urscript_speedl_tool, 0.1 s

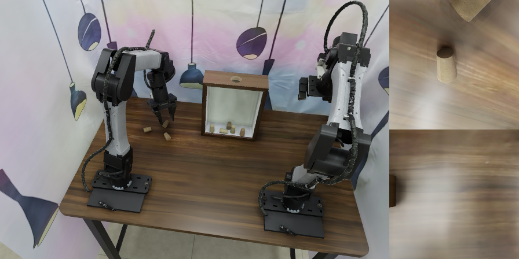R 386 587 679, 5 89 44, 99 1 -12, 91. L -105 769 760, 17 93 -32, 89 -1 45, 43. Camera 860, 0 73 68, 100 0 0

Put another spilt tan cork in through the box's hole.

speedl(in_tool([0.000, 0.000, 0.000, 0.00, 0.00, 0.00]), a=5) # right
rq_move(4) # right
speedl(in_tool([0.000, 0.002, -0.006, -0.02, 0.01, 0.03]), a=5) # left
rq_move(137) # left
